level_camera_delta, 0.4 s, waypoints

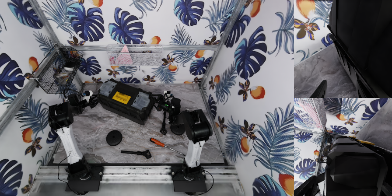R 40 720 565, -80 3 60, 14 98 14, 92. L -399 816 657, 75 15 64, 64 9 -77, 50. Camera 894, 0 78 63, 100 0 0

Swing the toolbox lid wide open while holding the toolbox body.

R490454471537497478500 L506496500501500501500
